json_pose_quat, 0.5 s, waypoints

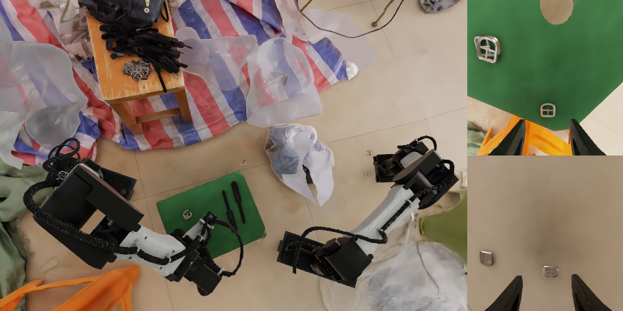R 390 -566 47, 7 -10 -99, -93 -36 -3, 50. L -86 25 320, 2 -1 -100, -32 -95 0, 45. Camera -4 4 1239, 22 -2 -98, 32 -94 9
{"right": {"position": [0.390, -0.566, 0.047], "rotation": [0.021, 0.822, -0.566, 0.054], "gripper": 0.050}, "left": {"position": [-0.086, 0.025, 0.320], "rotation": [0.005, 0.986, -0.164, 0.013], "gripper": 0.045}}

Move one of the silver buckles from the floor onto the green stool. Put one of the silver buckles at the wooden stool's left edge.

{"right": {"position": [0.375, -0.559, 0.034], "rotation": [0.019, 0.811, -0.585, 0.019], "gripper": 0.049}, "left": {"position": [-0.093, 0.027, 0.315], "rotation": [-0.006, 0.986, -0.166, 0.002]}}
